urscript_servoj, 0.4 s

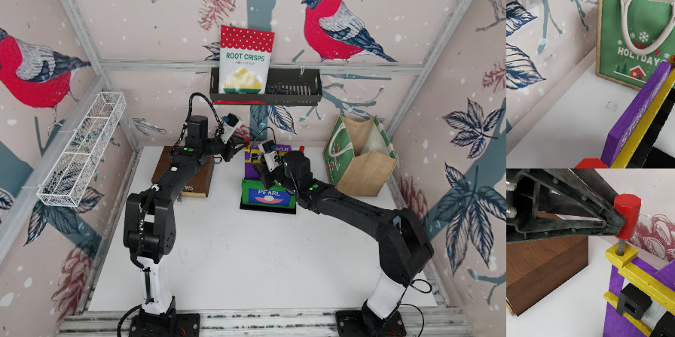R joints 36 102 74 9 -4 -2, 441 23 240, 72 61 -33, 65 -76 0, 29. L joints -13 113 96 -8 46 19, 516 75 271, 47 -83 -31, -87 -49 0, 16. Camera -128 72 919, 63 -3 -78, -2 -100 2
servoj([0.6283, 1.7762, 1.2870, 0.1608, -0.0689, -0.0416]) # right
rq_move(174) # right
servoj([-0.2202, 1.9790, 1.6721, -0.1322, 0.8011, 0.3366]) # left
rq_move(211) # left

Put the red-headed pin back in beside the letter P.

rq_move(173) # right
servoj([-0.2178, 1.9893, 1.6337, -0.0928, 0.8081, 0.3351]) # left
rq_move(255) # left
